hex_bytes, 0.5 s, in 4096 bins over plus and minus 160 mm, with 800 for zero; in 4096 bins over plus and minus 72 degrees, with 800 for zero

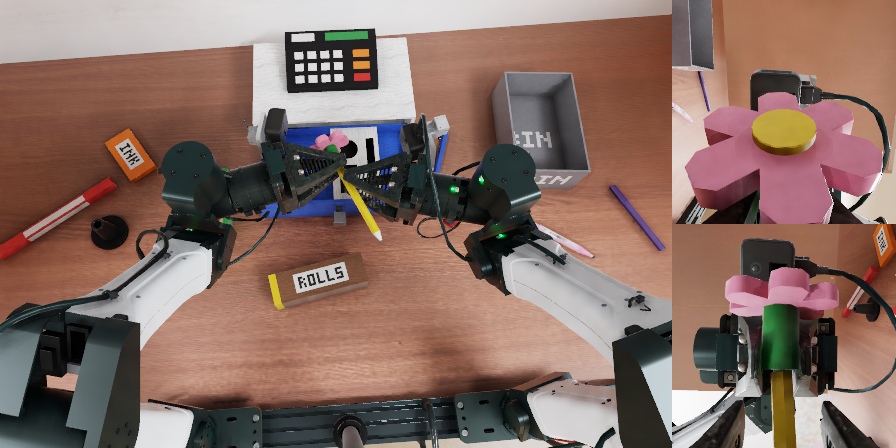R 23 535 243, -98 3 19, 4 100 4, 36. L -1 534 268, 96 0 29, 0 -100 0, 18. Camera 786, 0 95 32, 100 0 0

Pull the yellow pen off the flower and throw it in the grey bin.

8038048057FD803803FFF800800800800800800FFF
